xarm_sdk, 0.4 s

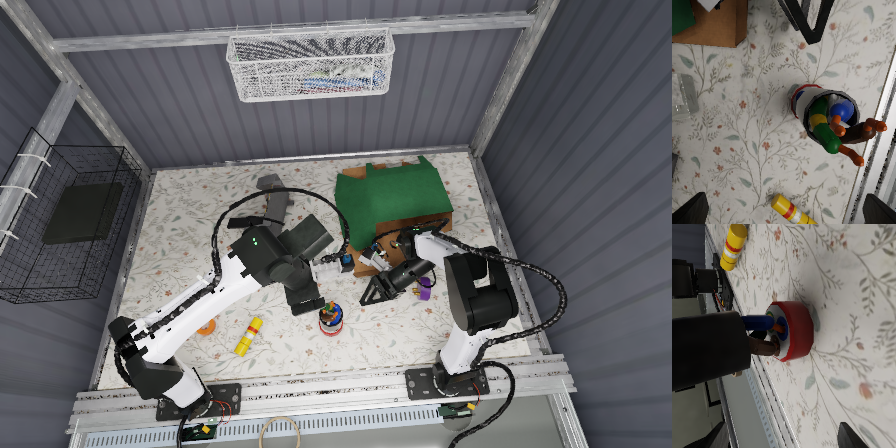R 198 -128 75, -35 79 -50, 31 -41 -86, 60. L 189 7 230, 9 -24 -97, -98 -18 -5, 88. Camera -87 -37 962, 51 -2 -86, -7 -100 -1
right.set_servo_cartesian([197.8, -128.1, 75.0, -120.4, -5.6, 27.1])
right.set_gripper_position(552)
left.set_servo_cartesian([189.2, 6.5, 229.8, -177.0, -14.9, -80.5])
left.set_gripper_position(801)

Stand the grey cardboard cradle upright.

right.set_servo_cartesian([197.7, -128.2, 74.9, -120.5, -5.6, 27.1])
right.set_gripper_position(547)
left.set_servo_cartesian([214.3, 27.5, 250.2, -186.9, -30.8, -62.2])
left.set_gripper_position(800)
